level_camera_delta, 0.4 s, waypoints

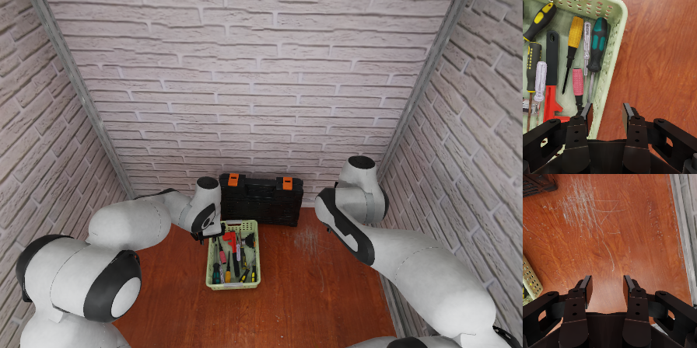R 274 835 526, 1 100 -2, 95 -1 -31, 35. L -199 989 574, -12 99 -5, -95 -13 -30, 34. Camera 1157, 1 73 69, 100 -1 0

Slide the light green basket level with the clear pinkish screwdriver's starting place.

R442537511501493501500 L455465491506499487499
